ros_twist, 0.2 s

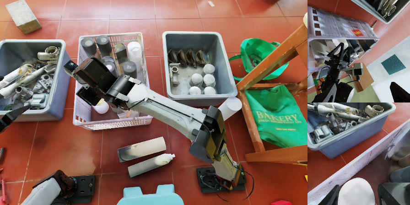R 339 210 195, 41 64 -65, 83 -56 -2, 60. L 235 324 362, 69 -28 -67, 68 56 46, 87. Camera 45 -1 717, 39 -6 -92, -6 -100 4

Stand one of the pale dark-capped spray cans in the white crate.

right_twist: {linear: {x: -0.054, y: -0.125, z: 0.154}, angular: {x: -0.06, y: 0.02, z: -0.27}}
right_gripper: {position: 0.061}
left_twist: {linear: {x: 0.000, y: 0.000, z: 0.000}, angular: {x: 0.00, y: 0.00, z: 0.00}}
left_gripper: {position: 0.088}
